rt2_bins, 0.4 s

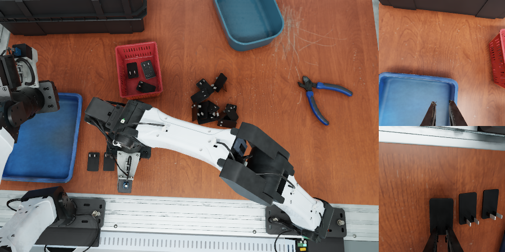R 148 157 36, -15 24 -96, 2 97 24, 14. L 279 337 130, 54 1 -84, 13 -99 8, 15. Camera 8 4 855, 26 -1 -96, 4 -100 2

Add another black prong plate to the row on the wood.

0 128 129 128 128 128 128 238 132 135 124 136 127 133 211
